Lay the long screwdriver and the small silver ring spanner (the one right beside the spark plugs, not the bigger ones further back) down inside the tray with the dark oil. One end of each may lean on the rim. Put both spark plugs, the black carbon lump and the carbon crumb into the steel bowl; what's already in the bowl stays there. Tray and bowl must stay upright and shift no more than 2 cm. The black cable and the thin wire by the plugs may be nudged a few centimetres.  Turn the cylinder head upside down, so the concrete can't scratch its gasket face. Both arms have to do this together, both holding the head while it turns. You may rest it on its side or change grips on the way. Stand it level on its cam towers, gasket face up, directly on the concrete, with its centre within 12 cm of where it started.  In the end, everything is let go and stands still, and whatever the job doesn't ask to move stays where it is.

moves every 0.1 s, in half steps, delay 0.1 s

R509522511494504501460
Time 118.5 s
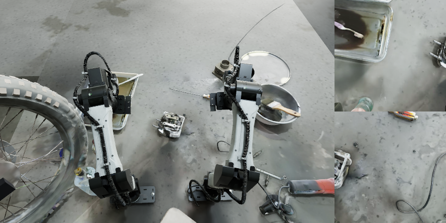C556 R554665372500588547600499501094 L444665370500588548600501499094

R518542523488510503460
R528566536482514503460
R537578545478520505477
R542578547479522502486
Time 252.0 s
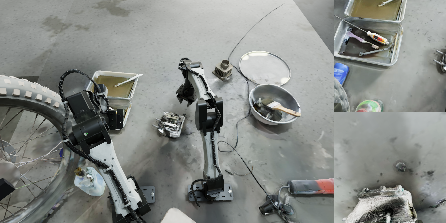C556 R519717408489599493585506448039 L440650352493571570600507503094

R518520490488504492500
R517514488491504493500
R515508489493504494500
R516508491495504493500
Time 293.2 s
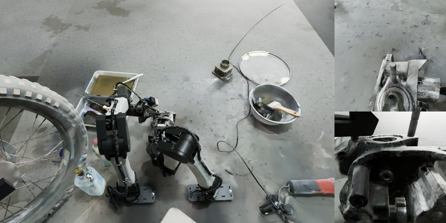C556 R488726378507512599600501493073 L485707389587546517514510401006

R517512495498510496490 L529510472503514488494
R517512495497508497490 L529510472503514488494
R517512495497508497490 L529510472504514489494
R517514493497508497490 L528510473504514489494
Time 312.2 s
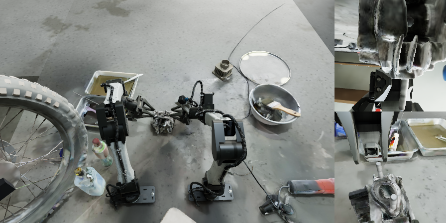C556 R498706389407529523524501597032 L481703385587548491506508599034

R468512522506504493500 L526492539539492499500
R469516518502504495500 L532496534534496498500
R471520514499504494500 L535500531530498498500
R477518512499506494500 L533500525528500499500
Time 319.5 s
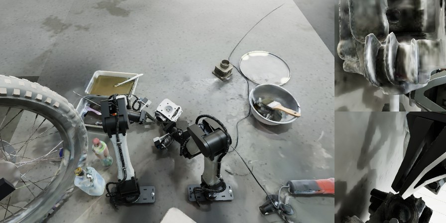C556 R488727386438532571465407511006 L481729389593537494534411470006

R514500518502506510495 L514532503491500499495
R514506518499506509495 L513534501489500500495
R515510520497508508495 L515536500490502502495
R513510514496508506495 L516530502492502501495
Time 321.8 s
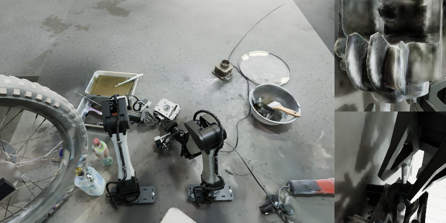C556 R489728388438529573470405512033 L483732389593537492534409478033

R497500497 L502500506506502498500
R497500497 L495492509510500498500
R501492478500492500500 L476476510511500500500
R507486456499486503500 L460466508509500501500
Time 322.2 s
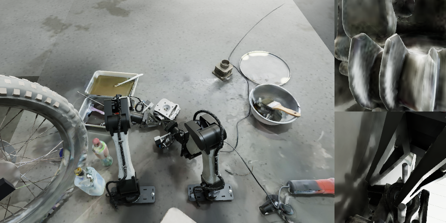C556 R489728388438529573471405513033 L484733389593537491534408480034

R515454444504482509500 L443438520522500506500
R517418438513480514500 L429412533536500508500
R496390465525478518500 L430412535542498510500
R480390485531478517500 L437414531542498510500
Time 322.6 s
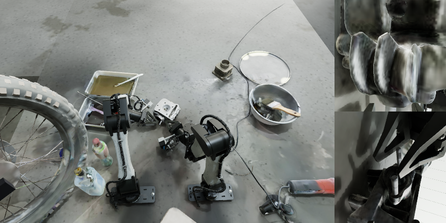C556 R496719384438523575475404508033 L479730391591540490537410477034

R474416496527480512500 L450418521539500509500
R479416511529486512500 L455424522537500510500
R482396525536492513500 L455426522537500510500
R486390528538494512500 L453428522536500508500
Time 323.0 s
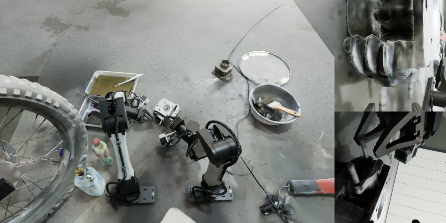C556 R496712387437515576478402501033 L477727391589545490540413471034

R506400534535502511500 L451426523538500512500
R529416542532512508500 L454424524540502513500
R536430539528514505500 L457424521539502514500
R546442541523518503500 L459424522540502513500
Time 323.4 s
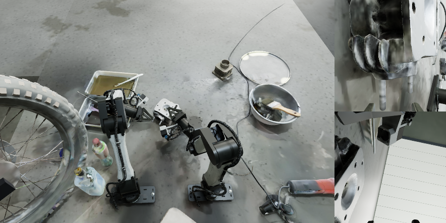C556 R500704395443505582481402493033 L474725392586549491544417465034

R551454543520520500500 L461426521539504514500
R552462541517520499500 L463428520539504514500
R548468536515518500500 L466428523540504513500
R540476528514516498500 L467428521538504512500
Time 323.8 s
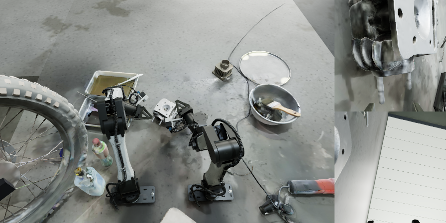C556 R510700402454502589480402492033 L473723393583554492547421461034

R534476524514512498500 L470428522540504511500
R526472519514510498500 L470430522539504509500
R518468516516506497500 L474432520536504508500
R507468510514502498500 L475434522535502507500
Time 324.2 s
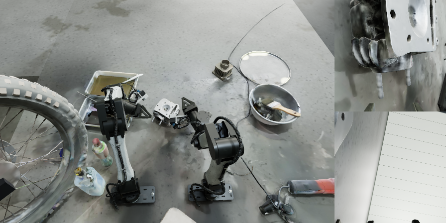C556 R517701405463502593480402494033 L472722393581558492550424457034

R503472507514500496500 L476436521535502505500
R503472507514500496500 L478434520535502505500
R505474507514500496500 L479432522535502505500
R506474508514500496500 L479432522537502504500
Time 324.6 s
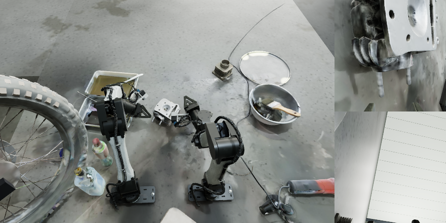C556 R520700407466501594480402493033 L472721393580559492550425456034

R504476509514500496500 L479432522537502506500
R501474508514498496500 L479432522537502504500
R497472503514498496500 L479436522535502505500
R492472501514496496500 L479440522534502503500
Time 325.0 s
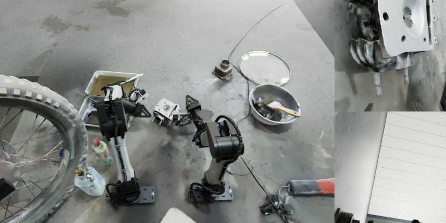C556 R522700408469501595479402494033 L472720393580560492551427455034

R489472500514494496500 L477440523534502503500
R487472499514494496500 L477440523534502503500
R487472499514494496500 L477440523534502503500
R487472499514494496500 L476440521534502503500
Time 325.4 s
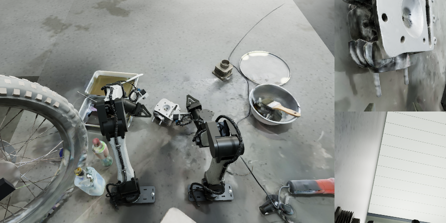C556 R523700408469501595479402494033 L472720393580560492551427454034

R487472499514494496500 L478440520534502503500
R487472499514494496500 L478440520534500503500
R487476499511494495500 L478440520531500502500
R487482499509494496500 L478440520531500502500
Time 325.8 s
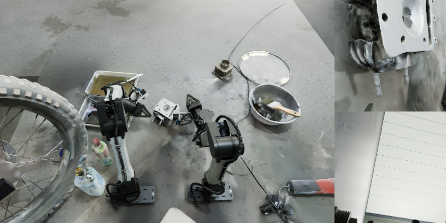C556 R523698408469498595479403491033 L472720393580560492551427454034

R488490498506494498500 L478442520531500502500
R490494498504496498500 L478442520531500502500
R490498498 L478442520531500502500
R490500498 L478442520531500502500
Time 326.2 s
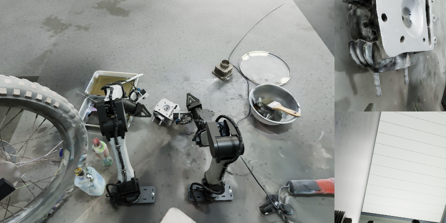C556 R523697408469496595478403489033 L472720393580560492551427454034

R492500497 L478442520531500502500
R490500498 L478444520531500502500
R490502498 L484456518524500500500
R490502498 L488476512515500500500
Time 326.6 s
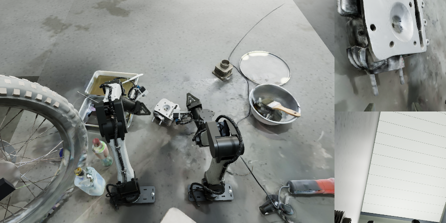C556 R523696408469496595479403489033 L471714395579562498551433446034

R492502497 L492492506506500499500
R492502497 L493496503
R492502497 L493496505
R490502498 L493496505
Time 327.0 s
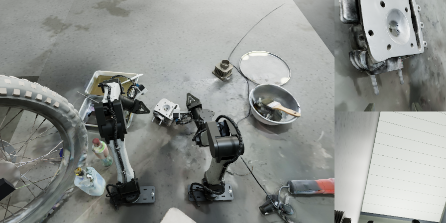C556 R523696408469496595479403489033 L470713396578562499551435444034

R490502498 L494496502
R493502499 L494498502
R493502499 L494498502
R493502499 L494498502
R493502499 L494498502
R493502499 L494498502
R493502499 L494498502
R493500499 L489502505501492508466
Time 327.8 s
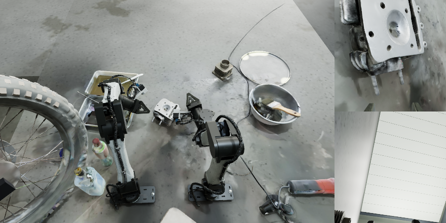C556 R523697408469496595478403489033 L470713396578562499551435444034

R493500499 L483506507500486520466
R495500498 L478510509499478533486
R493500499 L476514510498474542500
R493500499 L471518514496470547500
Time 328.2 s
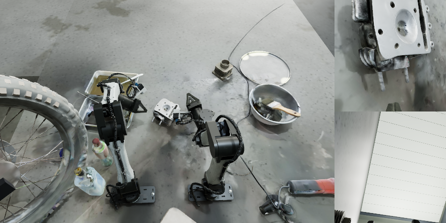C556 R523697408469496595478403489033 L467713396571570505562441447000

R493500499 L473526518497470549500
R493498499 L476530519495470550500
R495498498 L473532518495468550500
R495498498 L469530520498468551500
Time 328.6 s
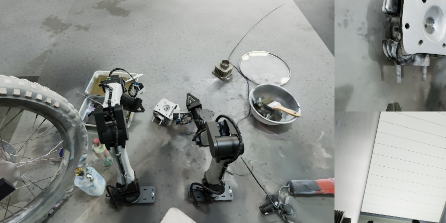C556 R522697409469496595478403489033 L465714398553584510579456456000

R495498498 L467528519498466551500
R495498498 L467526521499466553500
R495498498 L467524521501466552500
R495498498 L469524520501466554500
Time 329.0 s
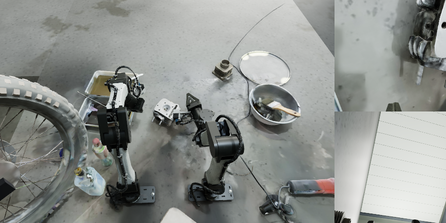C556 R522697408469496595478403488033 L462717399531594511591474468000

R495498498 L469524518503466553500
L465532519506470543500
L461542521505476533500
L463550520507482521500
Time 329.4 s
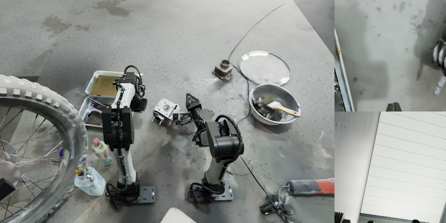C556 R522697408468496595478403488033 L460720400513598512597491477000

L472554521506488515500
L479558518505490511500
L485552515504492509500
L487552514503492507500
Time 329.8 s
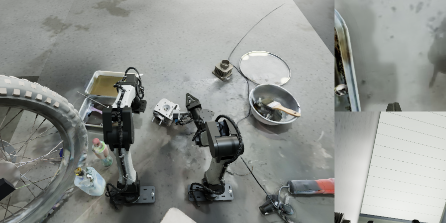C556 R522697408468496595478403488033 L458724401507599514598496479000

L486554513501492508500
L486556513501494506500
L485556511501494506500
L487556510499494507500
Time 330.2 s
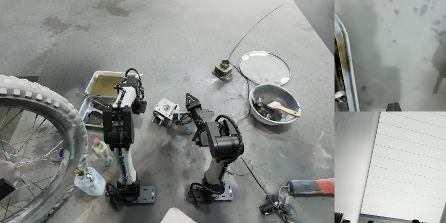C556 R522697408468496595478403488033 L457727401507599516598496479000

L486552508499494507500
L486546508501494506500
L485542506501494506500
L485538506501494506500
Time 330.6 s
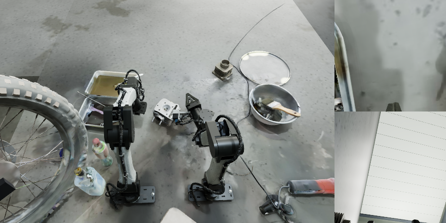C556 R522697408468496595478403488033 L457729402507599515598496479000

L485536506501494506500
L487534506499494507500
L486536504499494507500
L486534504498494505500
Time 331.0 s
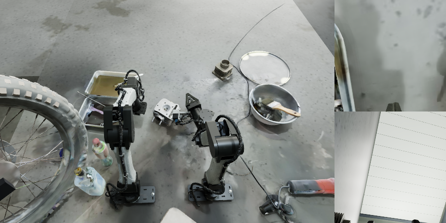C556 R522697408468496595478403488033 L457729402507598516598497480000

L486536504498494505500
L486534504498494505500
L486534504498494505500
L489536505498494505500
L489534505498494505500
L489534505498494505500
L486546504498494505500
L485558504498494505500
L478560505498494505500
L472558506498494505500
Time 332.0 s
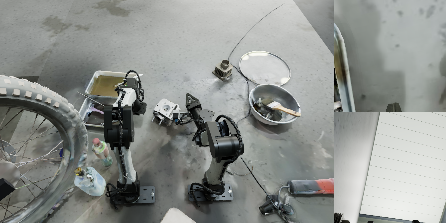C556 R522696408468496595478403488033 L457731402507599515598497480000

L467548510501494506500
L467540510501496506500
L467538510501498506500
L468538507498498505500
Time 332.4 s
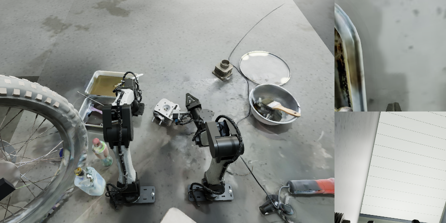C556 R522697408468496595478403488033 L453733402506599516598497482000

L469536509
L470532511
L475528513
L469528513
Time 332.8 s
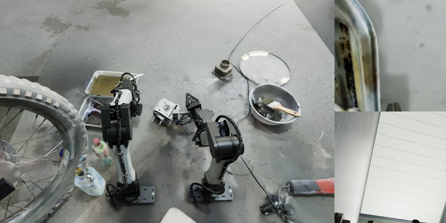C556 R522697408468496595478403488033 L451734402507599515598496482000

L463528516501498506500
L461528515501498508500
L462528514501496508500
L464528513500496511500
